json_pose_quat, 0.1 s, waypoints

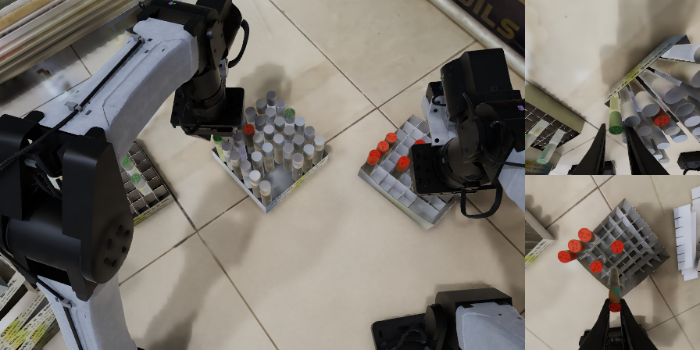R 212 -252 116, 21 -5 -98, -11 -99 2, 15. L 355 53 91, 0 0 -100, -22 -98 0, 28. Camera 6 0 705, 40 -1 -92, -15 -99 -5
{"right": {"position": [0.212, -0.252, 0.116], "rotation": [0.018, 0.992, -0.056, 0.109], "gripper": 0.015}, "left": {"position": [0.355, 0.053, 0.091], "rotation": [0.002, 0.994, -0.111, -0.001], "gripper": 0.028}}

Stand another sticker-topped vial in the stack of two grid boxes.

{"right": {"position": [0.214, -0.253, 0.101], "rotation": [0.015, 0.996, -0.059, 0.067], "gripper": 0.009}, "left": {"position": [0.353, 0.054, 0.087], "rotation": [0.001, 0.994, -0.111, -0.005], "gripper": 0.029}}
